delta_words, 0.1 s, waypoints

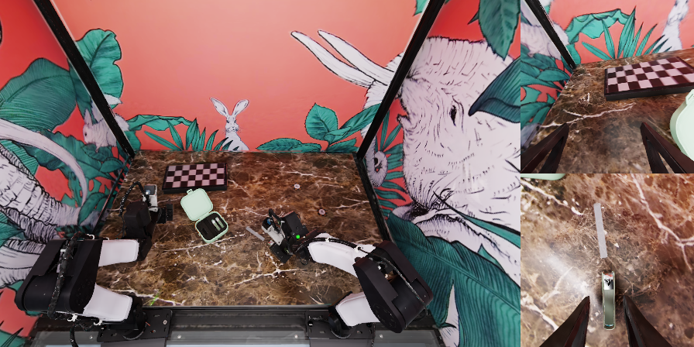R 77 841 346, -33 89 31, 69 0 73, 43. L -376 762 487, -15 38 91, 98 19 8, 91. Camera 869, 1 77 64, 100 -2 0

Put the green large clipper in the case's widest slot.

R left 2 up 8 away 5 tipaway 2 tipleft 1 open 1 L right 0
